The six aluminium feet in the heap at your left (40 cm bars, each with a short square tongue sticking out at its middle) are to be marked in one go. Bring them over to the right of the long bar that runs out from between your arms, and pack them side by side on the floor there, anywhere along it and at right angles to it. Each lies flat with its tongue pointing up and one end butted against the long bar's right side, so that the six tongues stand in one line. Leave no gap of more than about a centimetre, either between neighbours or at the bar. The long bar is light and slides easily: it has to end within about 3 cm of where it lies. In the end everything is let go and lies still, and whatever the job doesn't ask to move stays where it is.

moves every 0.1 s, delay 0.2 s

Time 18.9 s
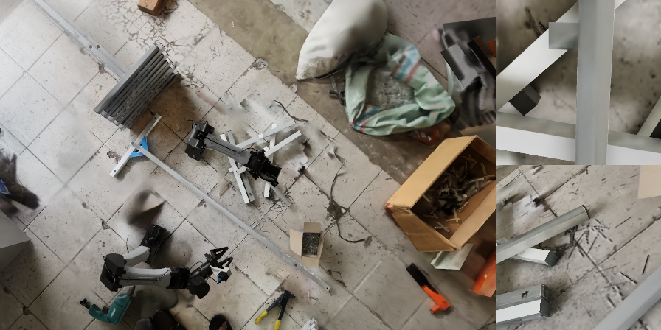C587 R475793164579539547530543415060 L512814259511599495424505435062

hold
hold
hold
hold
hold
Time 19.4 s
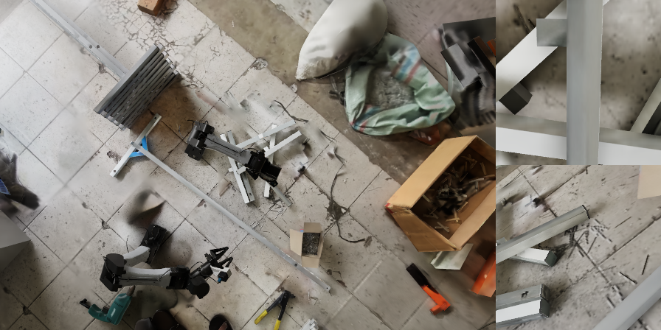C587 R475793164579539547530543415060 L511815259508599494424503436062

L500508501498500498500
L499517501496500497500
L497530502493501496500
L497534502491501493500
L503531498490502491500
L508528494491502490500
L512524491493502490500
L512523492495501491500
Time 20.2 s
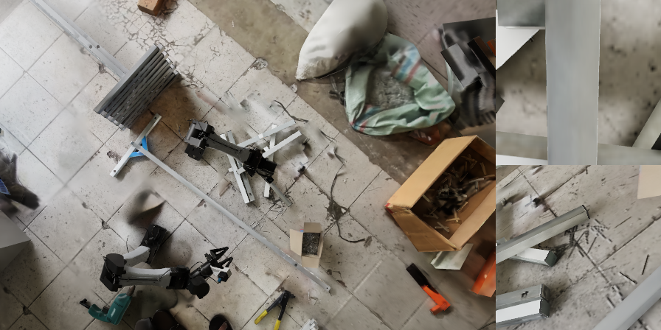C587 R475793164579539547530543415060 L507830262507599489423499436062

L510519493496500493500
L508517494497500495500
L505512496498500497500
L502508497
L500505498
